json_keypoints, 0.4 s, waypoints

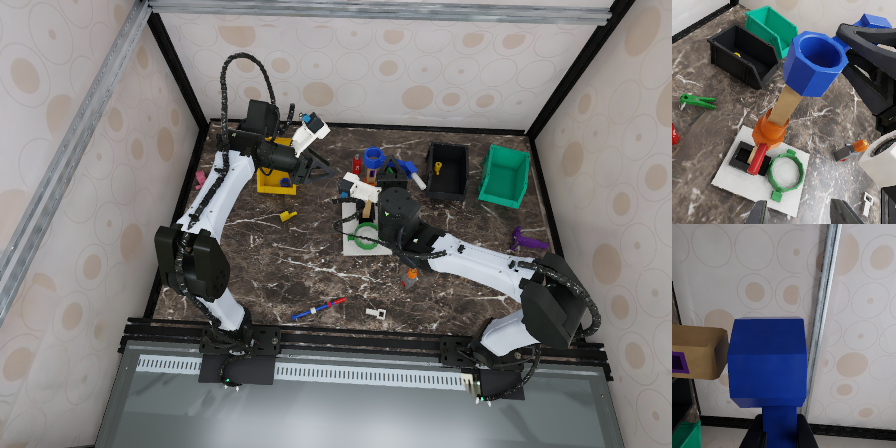R 362 -45 305, 100 0 -4, 4 7 100, 16. L 351 98 288, 15 -86 -49, -87 -35 34, 37. Camera -156 48 978, 46 3 -89, 5 -100 0
{"right": {"points": [242.5, -45.5, 310.1, 361.6, -46.6, 287.2, 363.1, -44.2, 322.8]}, "left": {"points": [332.5, 201.3, 347.4, 325.9, 88.6, 297.9, 375.6, 108.4, 278.7]}}

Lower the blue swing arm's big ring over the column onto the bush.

{"right": {"points": [244.0, -45.6, 303.2, 364.1, -46.8, 294.2, 363.9, -46.9, 314.2]}, "left": {"points": [332.5, 201.3, 347.4, 325.5, 88.5, 298.0, 375.7, 108.5, 278.6]}}
